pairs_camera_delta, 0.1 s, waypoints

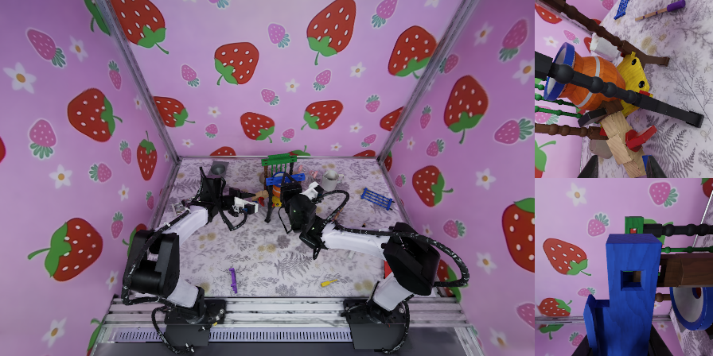R 68 5 791, -17 -75 64, 0 65 76, 34. L -61 88 861, 80 -2 60, -9 98 15, 36. Camera 882, -1 -64 -77

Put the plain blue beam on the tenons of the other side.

R: position x=+0 y=+3 z=+4 rotation rx=-0.2 ry=-0.2 rz=+0.3 grip=-34 | L: position x=+0 y=+0 z=+0 rotation rx=-0.2 ry=+0.1 rz=-0.3 grip=+1
